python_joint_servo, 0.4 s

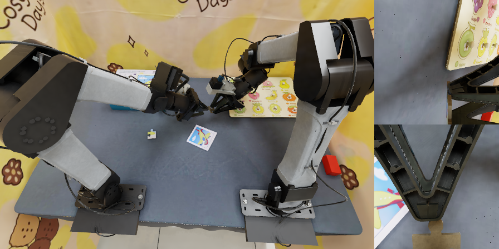R joints 8 116 76 -62 -46 -104, 305 -74 64, -24 69 -68, 95 31 -1, 28. L joints -30 93 41 7 32 -63, 287 -31 75, 25 -76 -60, 20 -57 80, 23. Camera -88 3 558, 54 4 -84, 5 -100 -1
right.servo_j([0.142, 2.022, 1.334, -1.076, -0.805, -1.819])
right.gripper.move(0.028)
left.servo_j([-0.527, 1.630, 0.711, 0.124, 0.557, -1.094])
left.gripper.move(0.023)

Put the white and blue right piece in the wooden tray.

right.gripper.move(0.017)
left.servo_j([-0.546, 1.672, 0.735, 0.177, 0.544, -1.125])
left.gripper.move(0.024)
